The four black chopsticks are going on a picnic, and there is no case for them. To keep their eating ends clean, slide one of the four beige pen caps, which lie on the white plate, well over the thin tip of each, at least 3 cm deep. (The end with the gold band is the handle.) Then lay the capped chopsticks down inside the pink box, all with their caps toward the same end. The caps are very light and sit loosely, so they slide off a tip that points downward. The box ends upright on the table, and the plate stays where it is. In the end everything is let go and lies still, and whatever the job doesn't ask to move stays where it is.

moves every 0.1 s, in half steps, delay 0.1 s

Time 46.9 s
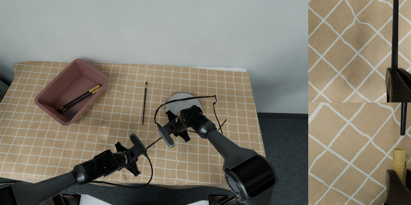C566 R521708307481598506444484581016 L482706278529593521560500420005

R500494504
R501496503
hold
hold
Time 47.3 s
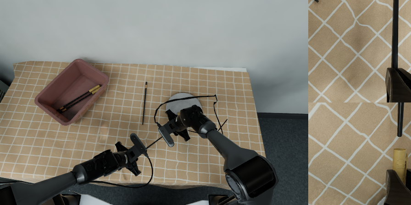C566 R521707308481598508444483581016 L482706278529593522559500420005

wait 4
R495502496
R492502492
R491502492
R491502492
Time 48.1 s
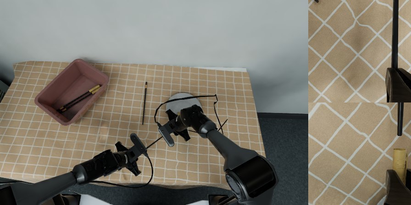C566 R521707308481598507444483581016 L482706279529593522559500420005

R491502492
R494504493
R496504494
R496504494
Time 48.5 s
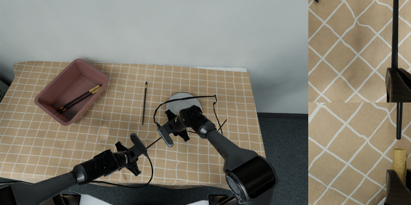C566 R520707307481598507444483581016 L482706279529593522559500420005

R496504494
R496504494
R498504495
R500504496
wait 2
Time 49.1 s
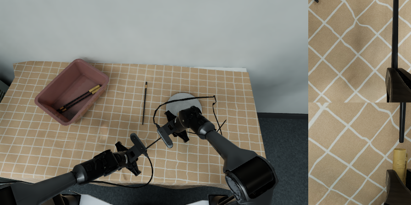C566 R520707306481598507444484581016 L482706279529593522559500420005

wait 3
R498494506
R497490507
R496488509
R495488511
R497492507
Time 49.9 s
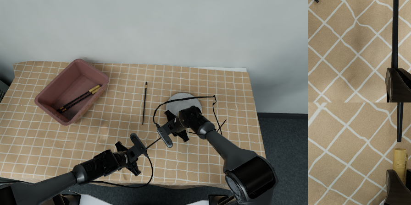C566 R519707307481598508444483581016 L482706279529593522559500420005

R500498500
R501502498
R500506496
R501506494
R501508492
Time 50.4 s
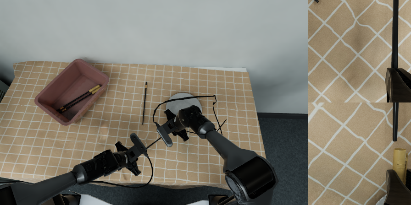C566 R519706308481598508444482581016 L482706279529593522559500420005

R502506494
R501504498
hold
hold
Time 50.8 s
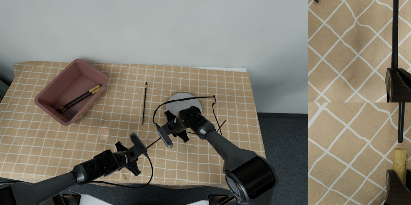C566 R519707307481598507444483581016 L482706279529593522559500420005

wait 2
R498502499
R496502498
R492502494500496500490
R487502490
R485502489500494500490
R485502489500494500490
R488500493
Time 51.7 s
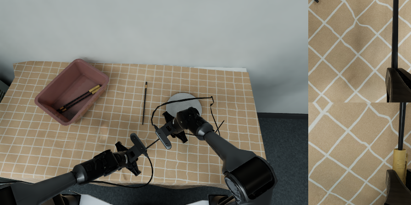C566 R518707306481598507442483580016 L482706279529593522559500420005

R493500495
hold
hold
hold
